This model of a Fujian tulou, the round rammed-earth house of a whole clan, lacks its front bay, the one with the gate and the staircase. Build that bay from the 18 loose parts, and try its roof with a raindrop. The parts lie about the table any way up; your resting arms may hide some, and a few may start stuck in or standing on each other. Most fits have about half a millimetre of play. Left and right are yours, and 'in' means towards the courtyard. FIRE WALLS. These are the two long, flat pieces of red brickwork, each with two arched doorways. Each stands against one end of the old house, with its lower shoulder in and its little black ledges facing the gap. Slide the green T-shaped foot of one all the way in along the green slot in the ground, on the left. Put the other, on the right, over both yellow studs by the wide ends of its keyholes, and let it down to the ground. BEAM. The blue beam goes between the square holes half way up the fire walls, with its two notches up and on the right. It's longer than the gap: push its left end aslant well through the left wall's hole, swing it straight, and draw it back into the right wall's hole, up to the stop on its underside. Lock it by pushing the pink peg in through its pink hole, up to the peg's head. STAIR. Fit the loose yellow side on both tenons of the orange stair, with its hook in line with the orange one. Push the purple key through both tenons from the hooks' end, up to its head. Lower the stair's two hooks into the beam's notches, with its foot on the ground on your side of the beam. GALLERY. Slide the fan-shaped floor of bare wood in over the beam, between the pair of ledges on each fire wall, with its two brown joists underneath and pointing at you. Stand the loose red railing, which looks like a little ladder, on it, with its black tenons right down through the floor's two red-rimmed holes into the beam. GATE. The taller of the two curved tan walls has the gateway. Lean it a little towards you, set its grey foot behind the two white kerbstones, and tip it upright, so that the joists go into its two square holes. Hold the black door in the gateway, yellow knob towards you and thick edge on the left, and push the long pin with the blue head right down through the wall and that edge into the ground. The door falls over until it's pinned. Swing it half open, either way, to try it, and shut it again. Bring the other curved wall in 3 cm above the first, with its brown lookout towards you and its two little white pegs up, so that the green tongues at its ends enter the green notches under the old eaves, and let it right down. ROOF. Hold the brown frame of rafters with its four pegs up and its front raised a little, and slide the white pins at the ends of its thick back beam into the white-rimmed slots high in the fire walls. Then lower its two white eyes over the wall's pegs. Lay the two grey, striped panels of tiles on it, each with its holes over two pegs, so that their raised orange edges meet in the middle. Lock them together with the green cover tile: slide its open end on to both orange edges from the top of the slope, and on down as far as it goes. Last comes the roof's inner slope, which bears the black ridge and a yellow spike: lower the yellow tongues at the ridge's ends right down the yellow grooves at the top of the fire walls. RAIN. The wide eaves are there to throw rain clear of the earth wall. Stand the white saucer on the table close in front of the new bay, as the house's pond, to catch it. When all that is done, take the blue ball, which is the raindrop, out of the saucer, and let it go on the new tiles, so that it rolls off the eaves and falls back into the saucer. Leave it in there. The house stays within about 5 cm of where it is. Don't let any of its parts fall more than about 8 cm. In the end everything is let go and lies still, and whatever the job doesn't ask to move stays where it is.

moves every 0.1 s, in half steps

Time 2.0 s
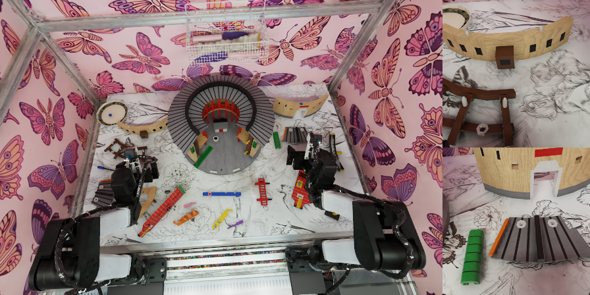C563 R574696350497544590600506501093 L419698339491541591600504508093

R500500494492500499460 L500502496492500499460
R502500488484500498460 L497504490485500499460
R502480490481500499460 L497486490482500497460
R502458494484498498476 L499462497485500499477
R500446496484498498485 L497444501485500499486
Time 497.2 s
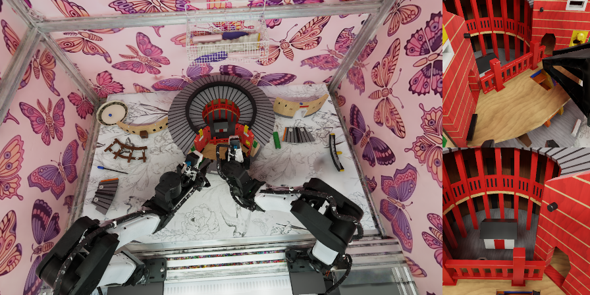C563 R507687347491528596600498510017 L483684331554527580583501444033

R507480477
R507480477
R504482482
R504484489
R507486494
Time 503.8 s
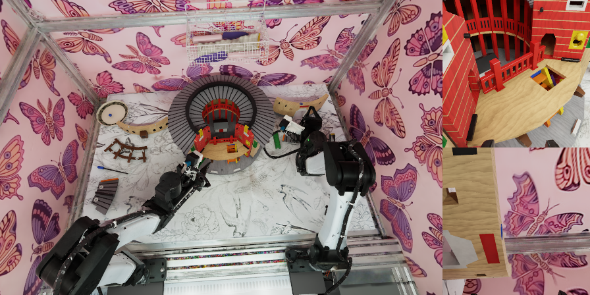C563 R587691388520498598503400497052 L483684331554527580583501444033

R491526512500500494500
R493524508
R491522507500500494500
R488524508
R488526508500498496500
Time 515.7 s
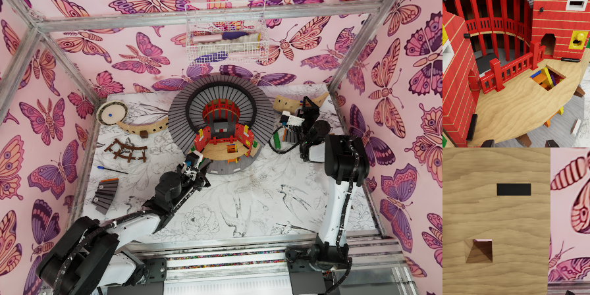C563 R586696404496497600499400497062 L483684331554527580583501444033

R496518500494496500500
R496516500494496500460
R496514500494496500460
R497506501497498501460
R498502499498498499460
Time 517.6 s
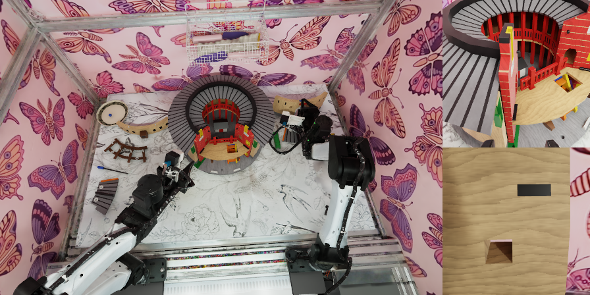C563 R585696402494510599499400510042 L468670325543529585589500455033

R557362479529536502490 L442492478483482506500
R559334469538544506490 L441478480485482505500
R543356476537536505490 L460496487485488505500
R551340455540544508490 L442476483488484504500
R540356468538536508490 L458480486490488503500
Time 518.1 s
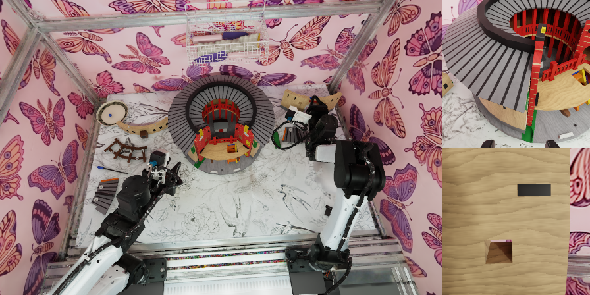C563 R592685397512507599500400507042 L459664322535534587593500463033

R527336446541542511490 L443460481493484502500
R519354460540532508490 L459474485493488502500
R512342438543538512490 L444458479493484502500
R518362453539532510490 L460474483493488502500
R504354431539534515490 L442456478493484502500
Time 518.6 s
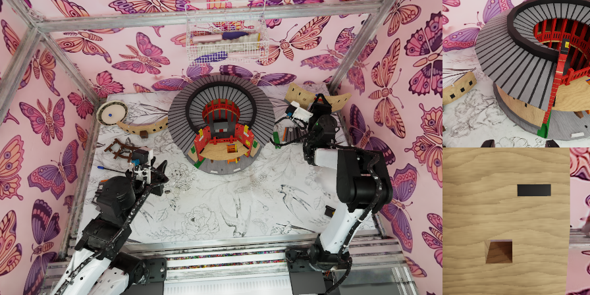C563 R591672390526501597502400500042 L450655319527535590596501471033

R490342417543534516490 L429440473494480500500
R493360429539528515490 L439452479494484500500
R487366433541524515490 L448454480496486500500
R489382434537522516490 L453470482493488502500
R482392423533522519490 L444462485494484500500
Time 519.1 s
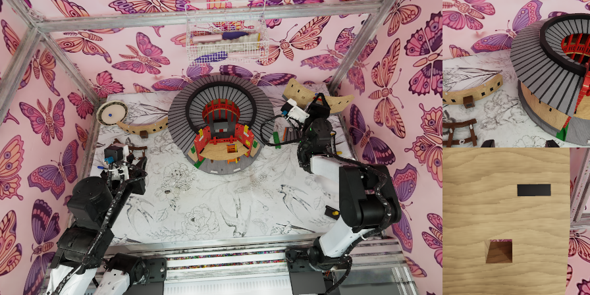C563 R584660380534495594505400494042 L437643317515534593599500484033

R490398436532518516490 L457468490496488500500
R481396437534514517490 L461470496497488501500
R478404432532512518490 L461472502497486501500
R469410422529512519490 L447462506500480500500
R478414438529510519490 L459468506500484500500
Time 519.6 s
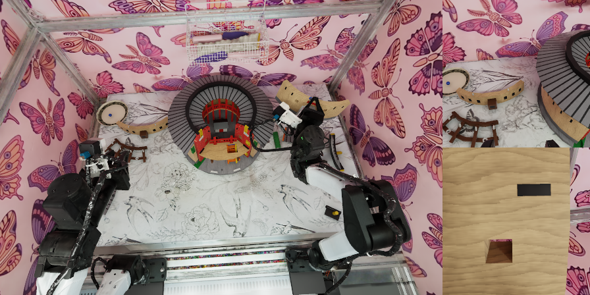C563 R573653371534493594507401490042 L428635317504532595600500496033

R478414438531508520490 L462476505498486499500
R475422435528508521490 L462482505497486501500
R466426425526506522490 L452478508497482501500
R476428440526506521490 L466482506498486499500
R476428440526504522490 L480488501498492499500
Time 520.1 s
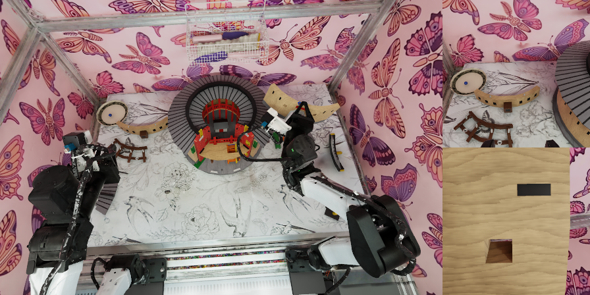C563 R562648362530491595511401487042 L421631319496533594600500504033

R474436437522504521490 L491496496
R465438427521500523490 L491500495
R476438440522500521490 L491496495
R477440442521500523490 L493494495
R475446441518498522490 L495494496
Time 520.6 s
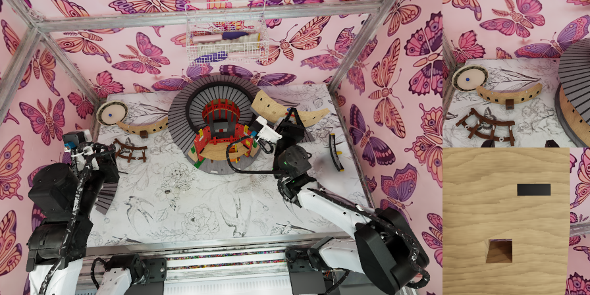C563 R551645354524491597514402488042 L421632319495535594600500506033

R465450434515496523490 L499494497
R474448443518496522490
R477450447517496523490
R474454445515496523490
R462456437513492522490
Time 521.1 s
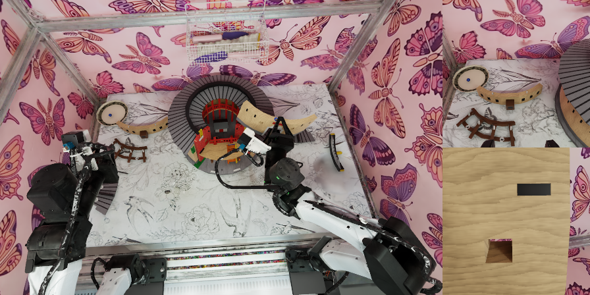C563 R539644345513492599516402490042 L420632319495535594600500506033

R475452448513494522490
R478454449513494522490
R477458449511492521490
R464460442509488521490
R473460452509492521490
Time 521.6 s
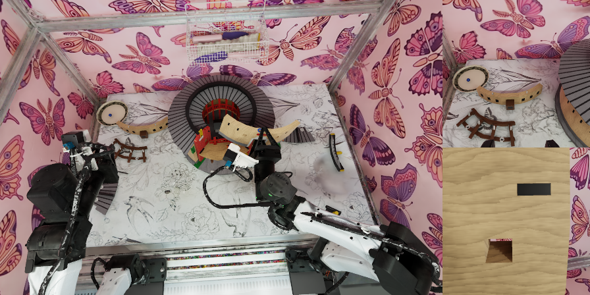C563 R526643335499493600517402493042 L420632319495535594600500506033

R477458453509492521490
R473460452509492521490
R459458444509486521490
R474458456509490521490
R475458459507492520490
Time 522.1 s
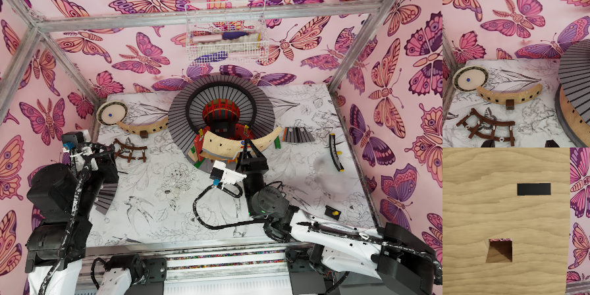C563 R514644326486494599517402496042 L420632319495535594600500506033

R469460456507490520490
R455462449506486519490
R467460462506490519490
R466462466506492519490
R460458464506490519490
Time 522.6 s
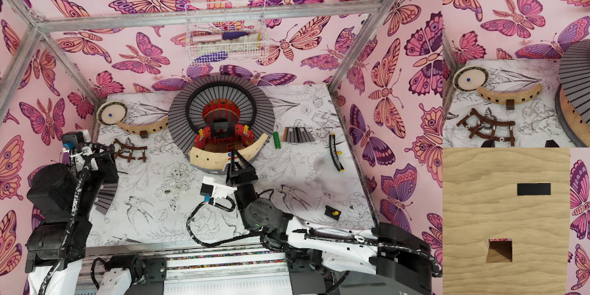C563 R504646318473495596514401499042 L420632319495535594600500506033

R445458454506484519490
R462454464506490524490
R461454468506490524490
R455456466506488524490
R440456456506484524490
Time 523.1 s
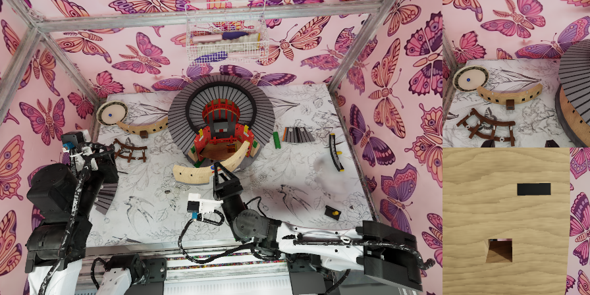C563 R492649310461498592509400501042 L420632319495535594600500506033

R457450467505488526490
R456452469505488527490
R454454470505488527490
R437460462504484525490
R454456470503488527490
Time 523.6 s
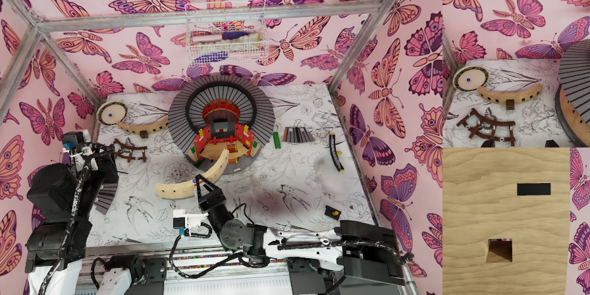C563 R479653302450499586505400502042 L420632319495535594600500506033

R454458474503490527490
R452464475505490527490
R437472470503488527490
R455466477503490527490
R456466481503492527490
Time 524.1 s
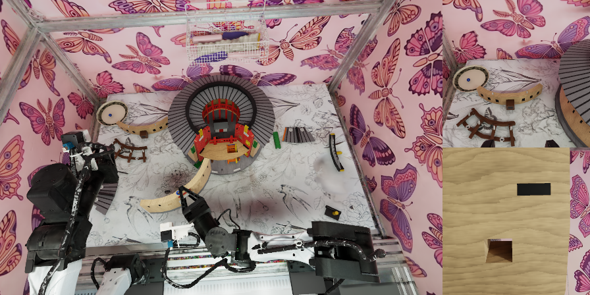C563 R468660296441502581500400502042 L420632319495535594600500506033

R454466487504492529490
R439476486504490529490
R456470486502492529490
R460474492502494529490
R460476500503496531490
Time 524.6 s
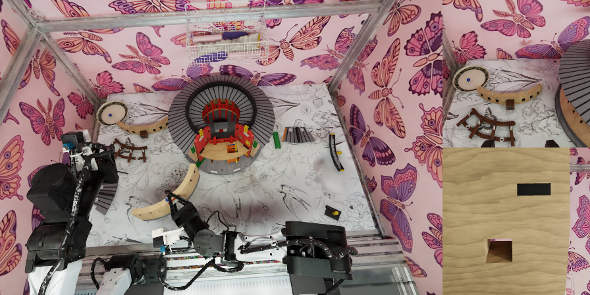C563 R458668294435503576497400501042 L420632319495535594600500506033

R449486504504496529490
R452504510504498525490
R456508515504498525490
R459502519502500529490
R467502526502502529490
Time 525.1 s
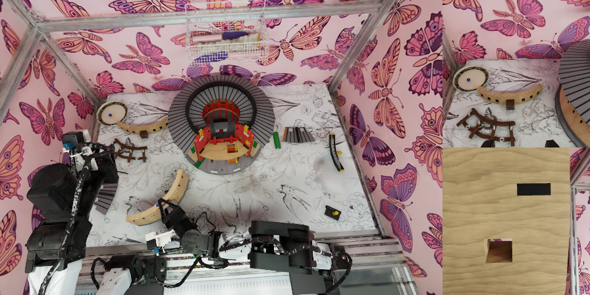C563 R448684294431506572492400501042 L420632319495535594600500506033

R476496529502504529490
R484486530502504529490
R488474526502506529490
R489464524504506529490
R492458521503506531490
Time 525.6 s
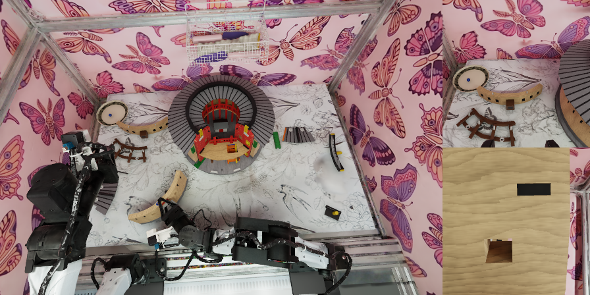C563 R444695297431509572489401501042 L420632319495535594600500506033

R494456521503506531490
R497456520504508529490
R497458520503508527490
R499462519504508525490
R501466520502508524490
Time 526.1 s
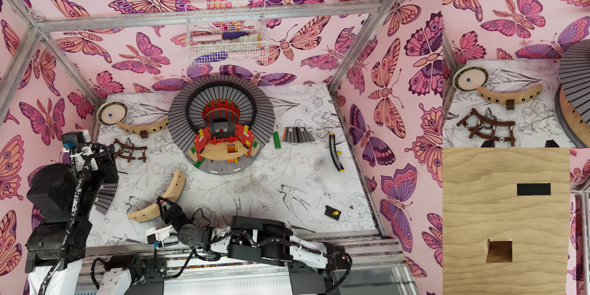C563 R443696298430506572492400501042 L420632319495535594600500506033

R500470522502508522490
R501470520503508520490
R504470517501508520490
R505468515502508518490
R505468515502508518490
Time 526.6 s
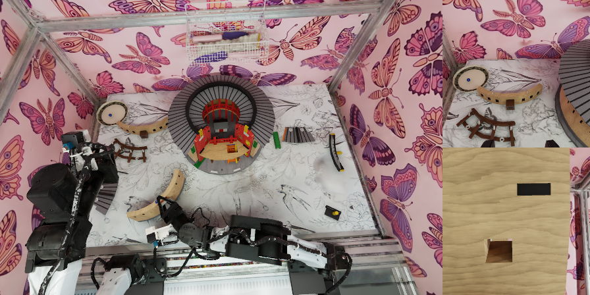C563 R443696299430505572493400501042 L420632319495535594600500506033

R505468515502508518490
R505468515502508518490
R506468513502506518490
R505468510503506516490
R502468505501504515490
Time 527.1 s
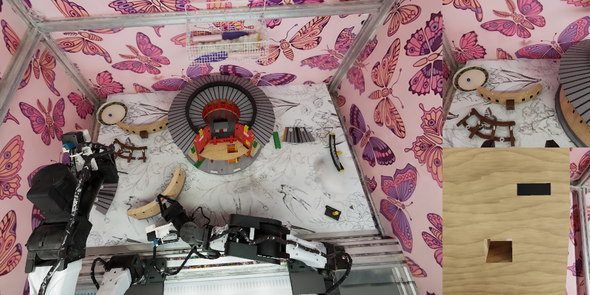C563 R443695300431503573496400500042 L420632319494535594600500506033

R501472503502504511490
R500480500501502509490
R500488500
R500494500
hold
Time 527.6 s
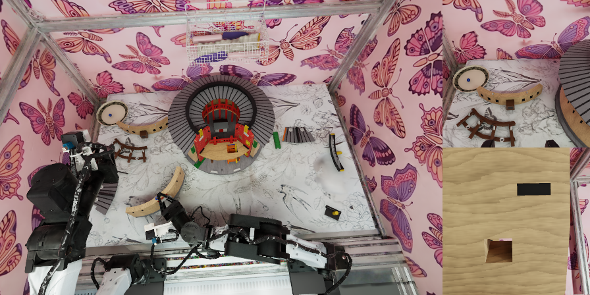C563 R443693301433499574501400499042 L420632319494535594600500506033

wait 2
R499510497
R499518497
R497524497
R499524497
R501526498
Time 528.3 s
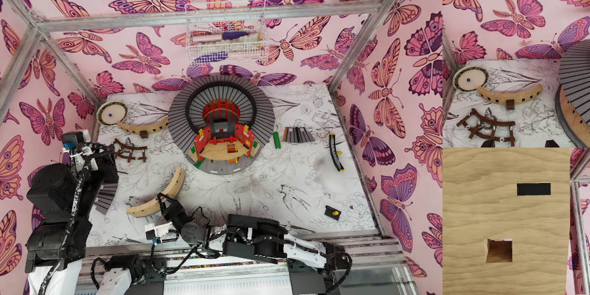C563 R443695301433499574501400499042 L420632319494535594600500506033

R500522500
R500520500
R500520500
R502522501
R502518501
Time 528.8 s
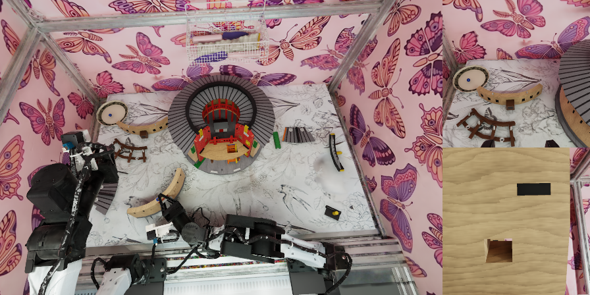C563 R443697301433499574501400499042 L420632319494535594600500506033

R500514500
R501510498
R501508498
R501510498
R502510501
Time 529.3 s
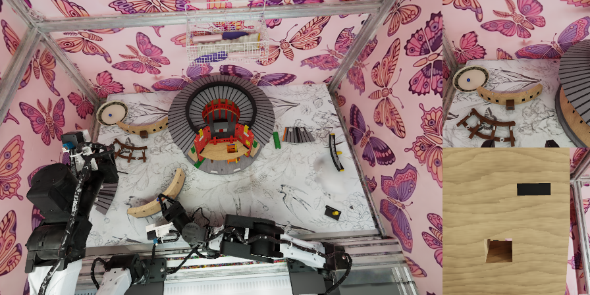C563 R443697301433498574502400499042 L420632319494535594600500506033

R500510500
R500508500
R500508500
R500508500
R501508498
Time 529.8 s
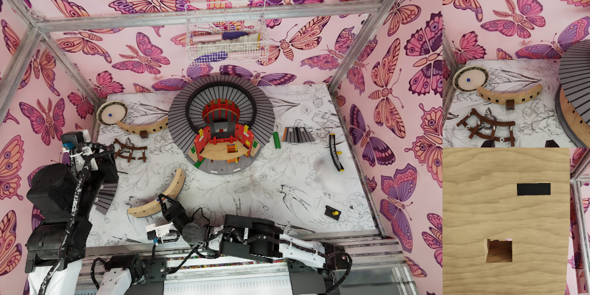C563 R443698301433498574502400499042 L420632319494535594600500506033

R501506498
R500506500
R500508500
R500506500
R501506498
R500506500
R501506498499500497514
R501508498498500499506
R501508498498500499519
R501508498499500497511
R501508498501500498508
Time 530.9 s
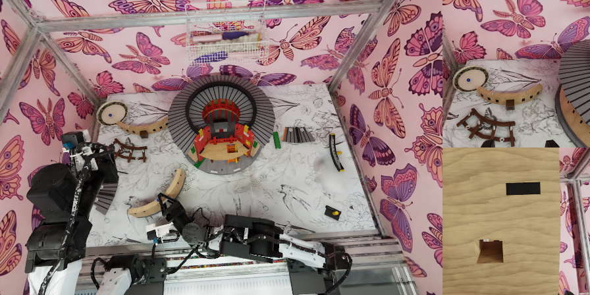C563 R443698301433498574503400500061 L420632319494535594600500506033

R501508498
R501508498
R501504498
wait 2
R505498491
R510496485
